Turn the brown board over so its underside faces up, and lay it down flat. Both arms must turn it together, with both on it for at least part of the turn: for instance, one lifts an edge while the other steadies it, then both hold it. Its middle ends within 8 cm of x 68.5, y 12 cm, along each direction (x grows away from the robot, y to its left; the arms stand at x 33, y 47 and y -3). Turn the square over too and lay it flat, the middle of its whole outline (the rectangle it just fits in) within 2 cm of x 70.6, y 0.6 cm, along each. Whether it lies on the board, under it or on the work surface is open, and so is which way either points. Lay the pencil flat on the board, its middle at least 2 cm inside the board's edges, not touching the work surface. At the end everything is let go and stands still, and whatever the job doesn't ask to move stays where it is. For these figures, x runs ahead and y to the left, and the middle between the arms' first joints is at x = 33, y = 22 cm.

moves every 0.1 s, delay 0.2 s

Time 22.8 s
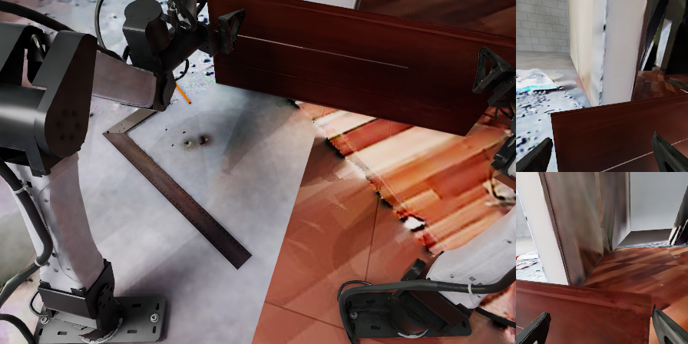C557 R609596372498489599599510504092 L483598407559492580580494440092

R485479502505491491500 L501475496509502501500
R485479502505491491500 L501475496509502501500
R486479502505492491500 L502475496509502501500
R486479502505492491500 L502475496509502501500
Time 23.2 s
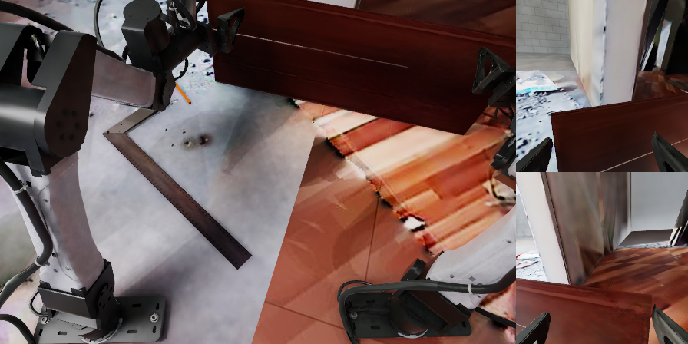C557 R608596372497489599599510504092 L483598407559491580580494440092

R486479502505492491500 L502475496509502501500
R486479502505492491500 L502475496509502501500
R486479502505492491500 L502475496509502501500
R486479502505492491500 L502475496509502501500
R486479502505492491500 L502475496509502501500
R500500500500500500500 L500500500500500500500
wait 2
R499498500 L500496499
R497499500501499497500 L500495498503500501500
R495500500502499496500 L501496497505500502500
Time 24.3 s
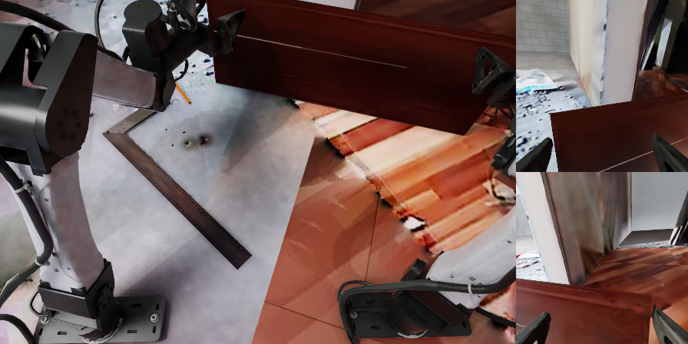C557 R608596372497489599599510504092 L483599407559492580580494440092

R490503500503497492500 L502498495509500505500
R485505501503496488500 L504500493512500507500
R480507501503494486500 L504502491514500510500
R475509500502493485500 L505503488514500511500
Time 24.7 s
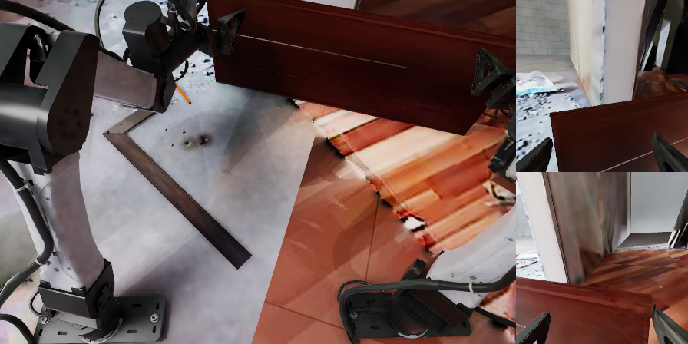C557 R608596371497486599600505503092 L483599407559489580580498440092

R472511495500491486500 L504505483512501511500
R470513491498489488500 L503507479510503510500
R468516483495486492500 L501508471504505510500
R466517475491483495500 L499510464498508509500
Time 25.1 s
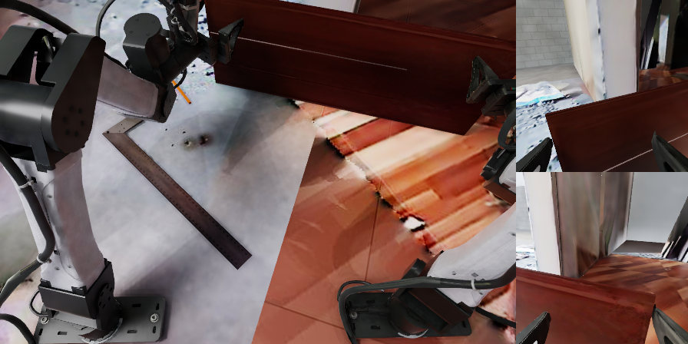C557 R607598369499484599600493500092 L482601404559486580581511442092

R464518470487481499500 L498510459492510508500
R464516468484480501500 L497511457488512507500
R464517468484479503500 L497512457486513507500
R464514469486479503500 L497513458485513506500
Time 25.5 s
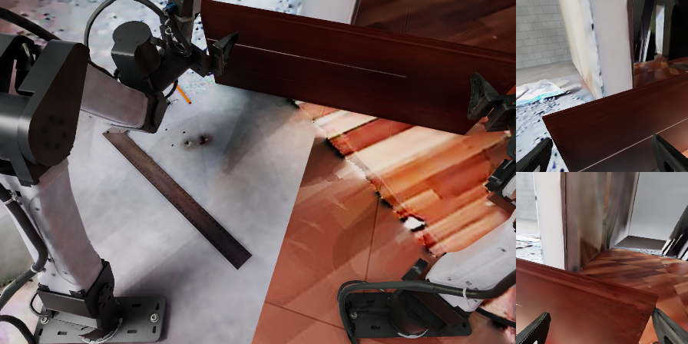C557 R605601361495496600600493505092 L480602395562495579578512439092

R465513471487479504500 L498513461485513505500
R466510473488478504500 L499514462485513504500
R467507476491479504500 L499515464484512503500
R468505478493480503500 L500515464484511502500
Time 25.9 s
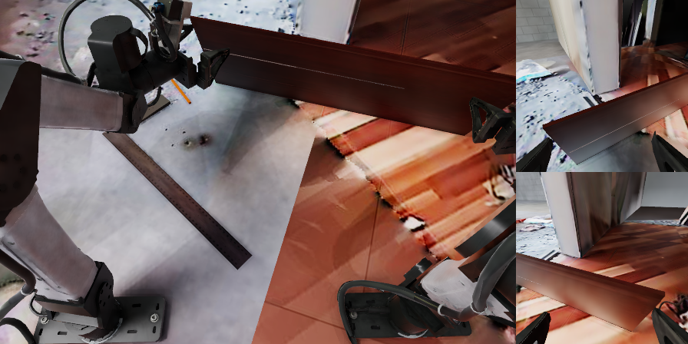C557 R602606351487517598599505512092 L477604386567512573573504432092

R470505481495482503500 L501516467483509501500
R471505484496484504500 L502516468483508500500
R474505488496487505500 L504515470483507500500
R475505490496489506500 L505514472483507499500
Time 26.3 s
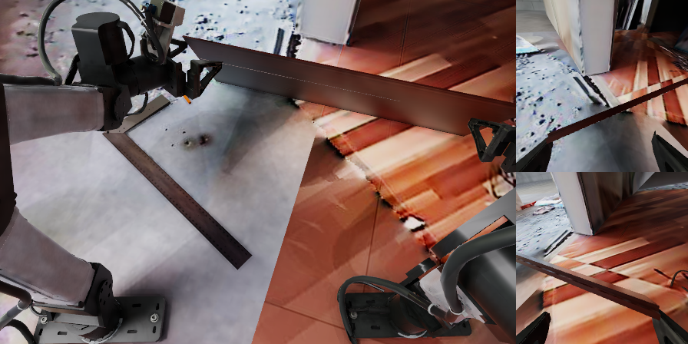C557 R600610343479533592597516516092 L474608379568526568572492431092

R478505491495491507500 L507511473483507498500
R481500492495493507500 L511504473484507496500
R484497494496494507500 L514499474486508495500
R485498494496495507500 L514498476486508494500
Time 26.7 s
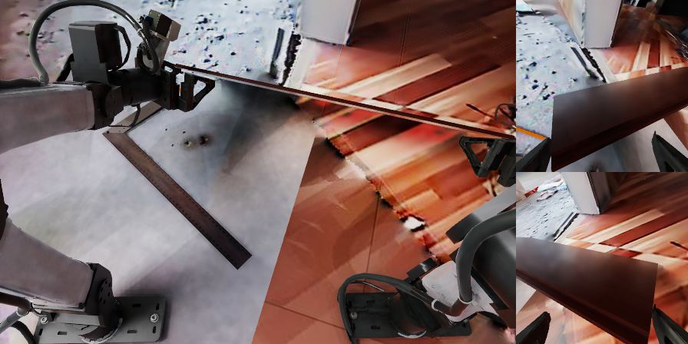C557 R596616337473545585595529515092 L470616374564543563575478438092

R486502494494496509500 L515498477486508493500
R487505495493498510500 L515497478486507493500
R487507495491499511500 L515497480486507493500
R487508494490500512500 L515498481485507493500
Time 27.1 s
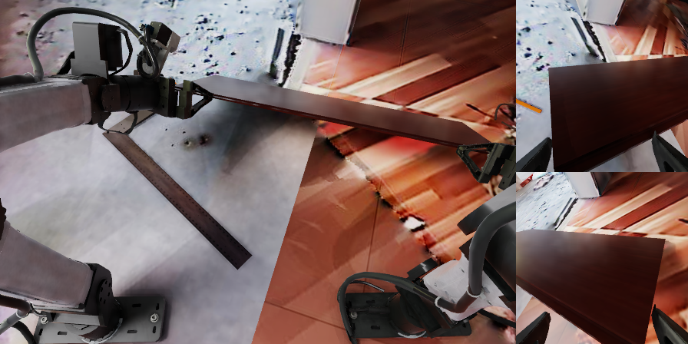C557 R595620334470554579593536511092 L469622369562555556578468446092

R487511494488500513500 L515502483485506493500
R487514494487500513500 L514507484484506493500
R487518494486500512500 L513512484483506494500
R487520494485499512500 L513515485483506495500
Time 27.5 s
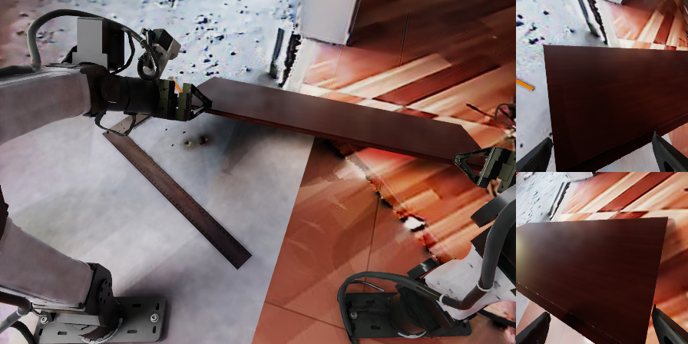C557 R595625332468562571590543503092 L468626366560565547579460454092

R487522494485500511500 L512516487484506496500
R487524494485500511500 L512516488485505497500
R487525494486501508500 L512517489488504498500
R487528494487502506500 L512519489490502500500
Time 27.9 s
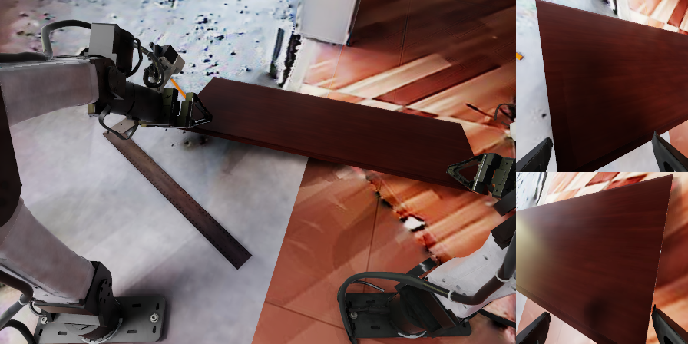C557 R595633330465572560588548495092 L468634363559574533580453463092

R486530493489503504500 L511521490493501502500
R485529492490504503500 L509522490494500503500
R484521493492503505500 L508516491496500501500
R485518493493502505500 L506517489496500500500
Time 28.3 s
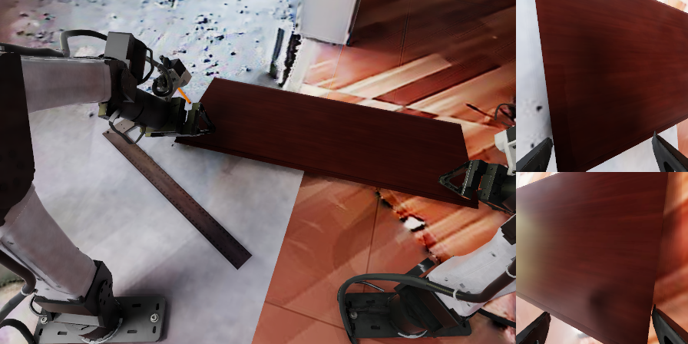C557 R595642329469579553589543488092 L469641362554580528583456467092

R486517493495502505500 L505515490496500499500
R487515493496502506500 L505513490496501499500
R488513493497501507500 L504512491497501498500
R489512494497501507500 L503511492498501497500
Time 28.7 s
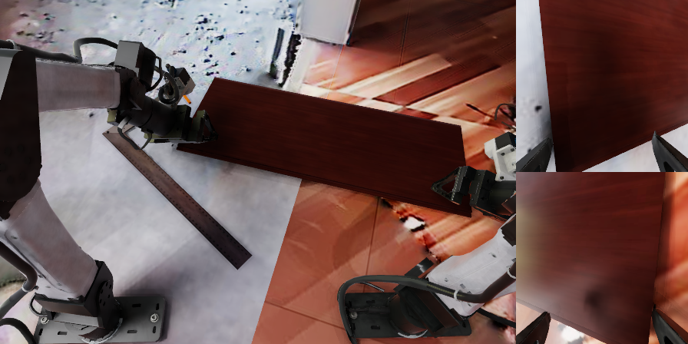C557 R595647329472582551590541484092 L469646361550582527585458469092

R489511494498500507500 L502509493498501497500
R490511494498500506500 L502509493497502497500
R491512494498500506500 L501509493498502497500
R491513493498501506500 L500510493498501497500
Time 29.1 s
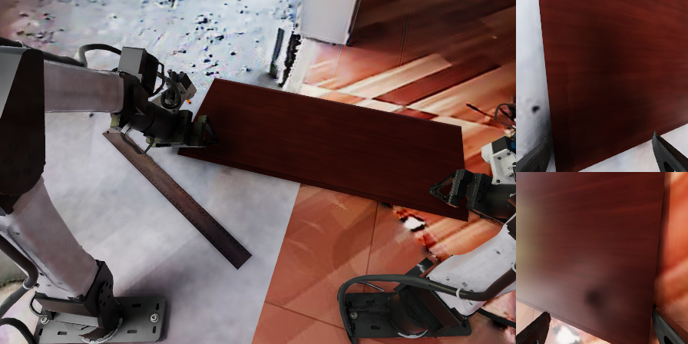C557 R595649328472582550590541484092 L469648361550582527585458469092

R490515492498501506500 L499512492497501497500
R489516490497500507500 L498514490496501498500
R488516489495500507500 L497514490495501499500
R488516488495500507500 L497514489495501499500
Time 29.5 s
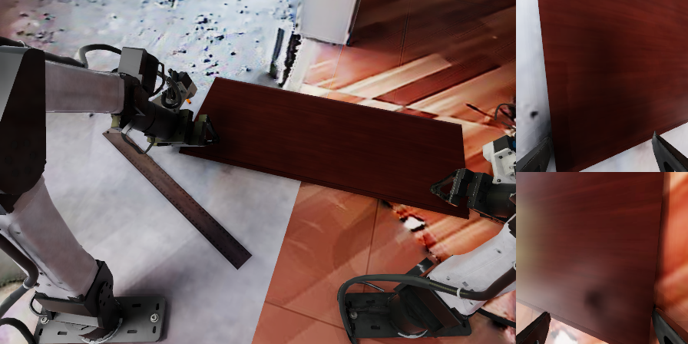C557 R596649330472580553590541485092 L469648362552581529585457468092

R488515488495500506500 L497514489495501499500
R488515488495500506500 L497514489495501499500
R488515488494500506500 L497514489495501499500
R488515488494500506500 L497514489495501499500
R488515488494500506500 L497514489495501499500
R488515488494500506500 L497514489495501499500
R488516488494500506500 L497514489495501499500
R488516488494500506500 L497514489495501499500
R488516488494500506500 L497514489495501499500
R488515488494500506500 L497514489495501499500
R488515488494500506500 L497514489495501499500
R500500500500500500500 L500500500500500500500
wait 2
R498501498
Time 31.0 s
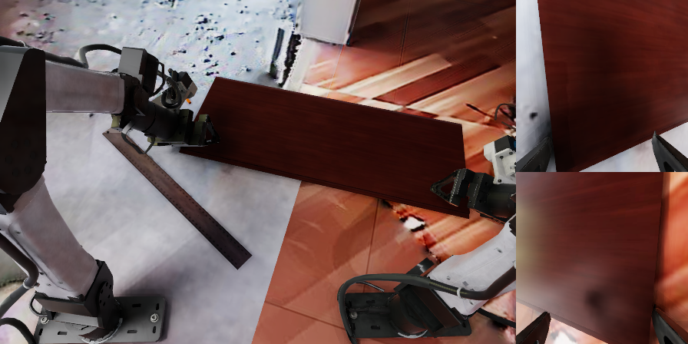C557 R596649330472580554590541485092 L470648362552581528584457468092

R499502495498500503500 L495501500499500500500
R500502493496500505500 L491502500498500500500
R503498489495501506500 L485500501496500499500
R505495485493501507500 L479498502495500499500
R508482488495501504500 L474490506497500501500
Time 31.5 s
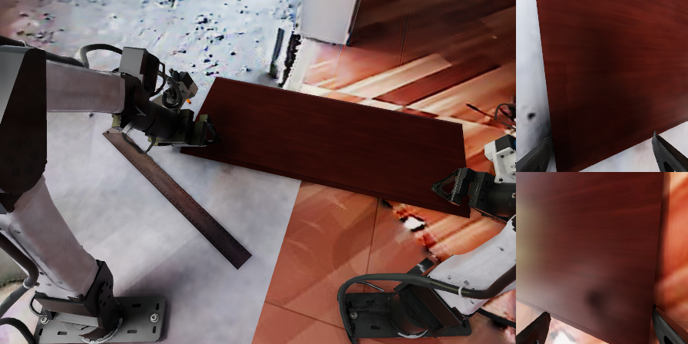C557 R596648329469580551589544484092 L469648362553581526584456468092

R512470494 L471483510500501504500
R515460502501501495500 L464483518505504508492
R516454506502501492500 L456487525509506512491
R516455508503502491500 L452493527511507515495
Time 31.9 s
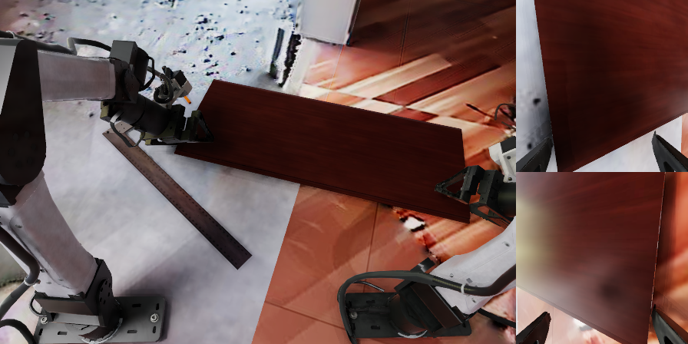C557 R594642326461580546583552481092 L466644360556581518581450468089

R514460517503503491500 L443497530513508519492
R511466522502505491500 L434500531513509523493
R511474518500506493500 L435503527512507524500
R508482522501508493495 L433504526512507526492
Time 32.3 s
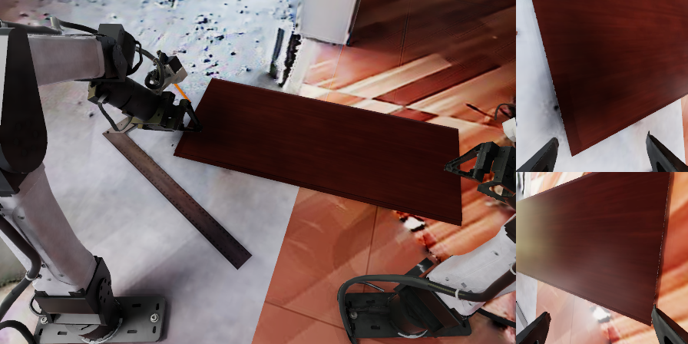C557 R593630332461578549584552485092 L461640366556581516578456455078

R506488529502509493495 L430504525511507527492
R504491529502509494500 L430505525510506527500
R504494519500510497500 L430505522509506526493
R507498511499510497500 L433505518507505525493
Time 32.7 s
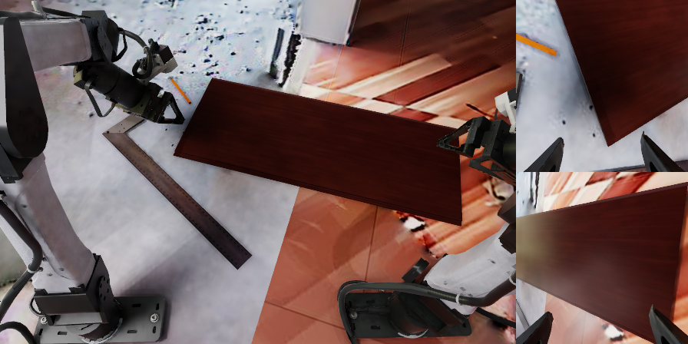C557 R589626343463576553585551486088 L451639372549585519576469443070

R509499507499509496500 L435504517507504524500
R510498505499508495500 L439504515506503523500
R511497503499507494500 L442504511505501522500
R514497501499506493500 L447505508503499520500
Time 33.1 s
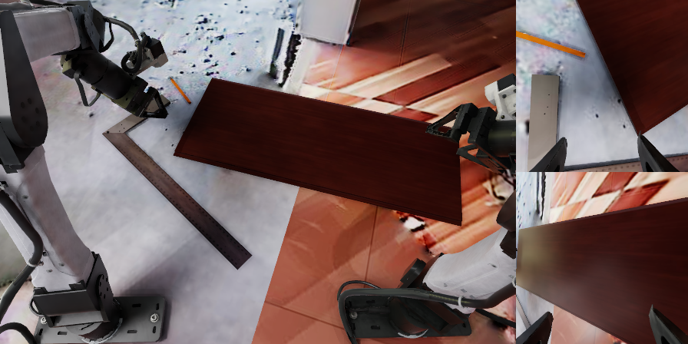C557 R586626347462575555582554483088 L444638376543588521572480434064

R516497499499506493500 L448505507502497519500
R517497498500505492500 L449505507502497518500
R517497498500505492500 L448505507501497518500
R517497498500504491500 L447504506501497518500
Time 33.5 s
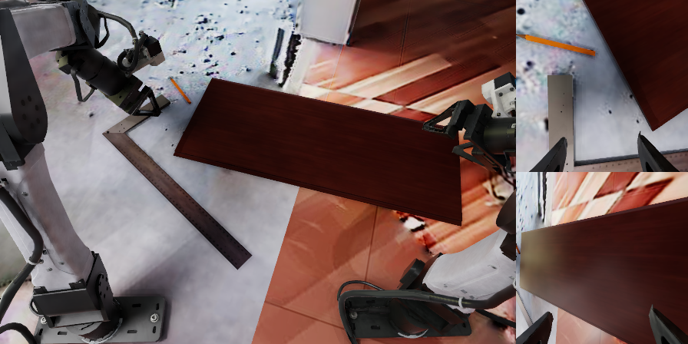C557 R586626348462575555581555481088 L441638378540589522570486430064

R517498497500504491500 L447504507502497518500
R515499496499504492500 L449504505502496518500
R512501497498503494500 L452504504501495517500
R509503497498503496500 L455504503500494516500
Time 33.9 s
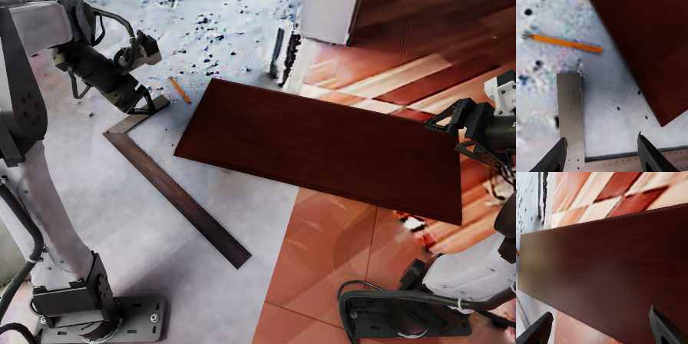C557 R587625348466575556583552482088 L439638379538590522568489427064

R507502498499502498500 L455503503500494515500
R504501499 L456504503500493515500
L456504502500493515500
L461504501499494514500
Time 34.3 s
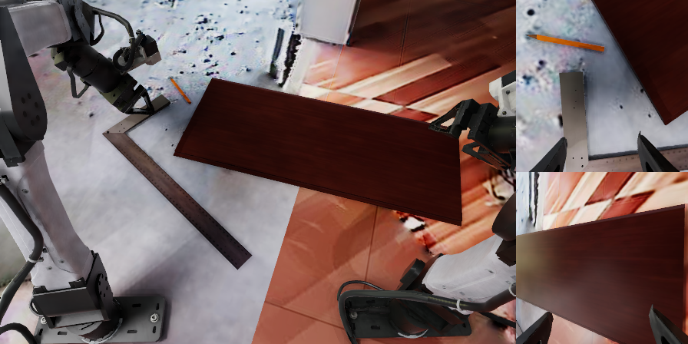C557 R589625347470577556585549479088 L437638379536590523568491427064

L472504501499496512500
L481504500499498510500
L487504498499498508500
L491503498499499505500
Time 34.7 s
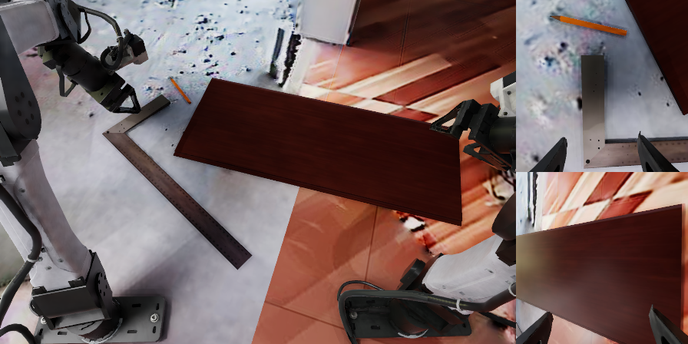C557 R589625347470577556585549479088 L430638380529593524571496430064

L494502499499499503500
L497501499
hold
hold
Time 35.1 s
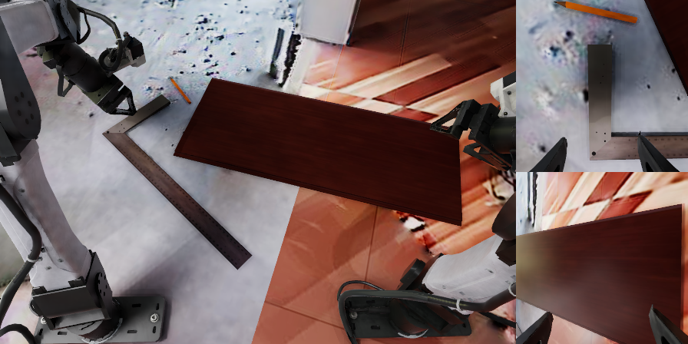C557 R589625347470577556585549479088 L427639379524594524572499431064

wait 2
R495499506 L503507502500500499493
R491499513502501502500 L505514505500500499493
R483498523504502504500 L509524509500500499493
R474500528504502506500 L512531508
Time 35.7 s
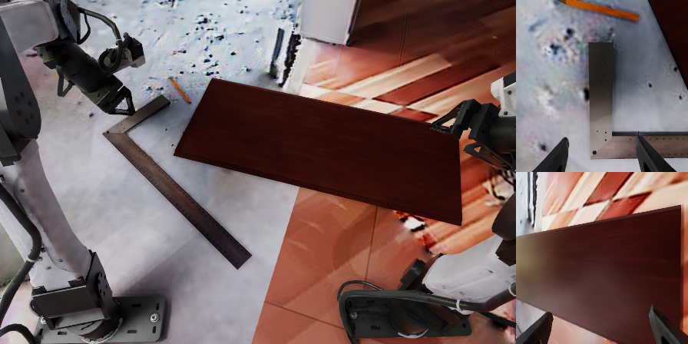C557 R590625349471576558585548479088 L427640380523594524572500431058

R474501523502502507500 L513529503
R475501518501502508494 L514525497496500499500
R478501515501502508494 L513519496497500499500
R478501514501502508500 L511516497
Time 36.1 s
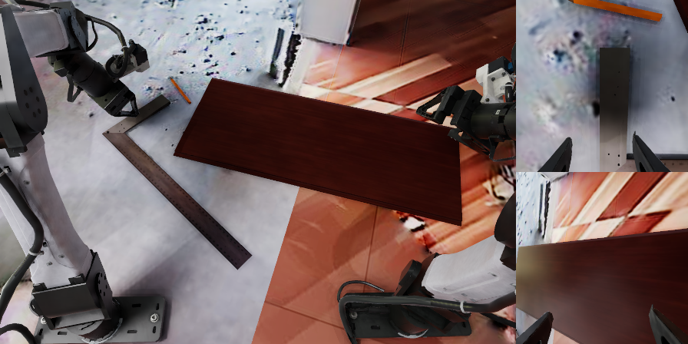C557 R584624358469572562583552481085 L427647384523594525572501431054

R480502512501502507500 L510516496
R482502509500501506500 L511515495497500499500
R486503505499501505500 L510514494497500499500
R488502505500500504500 L510512494497500499500
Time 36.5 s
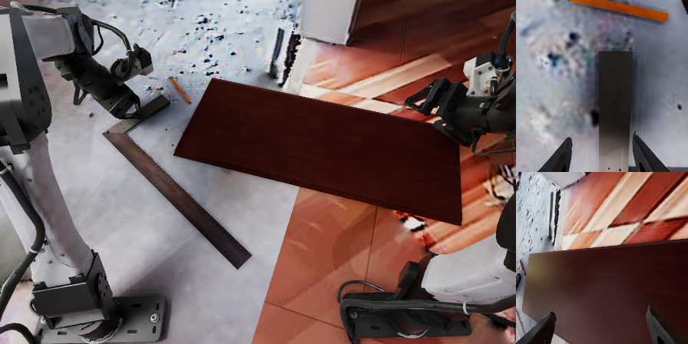C557 R579624362467568565580557482082 L428650385523594526572501431054

R488502505500500504500 L510511494
R487502505500499504500 L510511494
R487503505500499503500 L510511495
R487503505500499503500 L510512495
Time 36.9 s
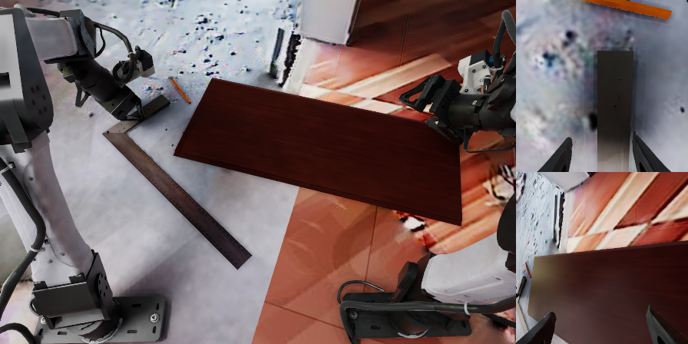C557 R576624364466567566579559482082 L428651385524594525572501431054

R489504502499499503500 L509511494
R492504501 L509511494
R494504500 L509511494
R494504500 L509511494
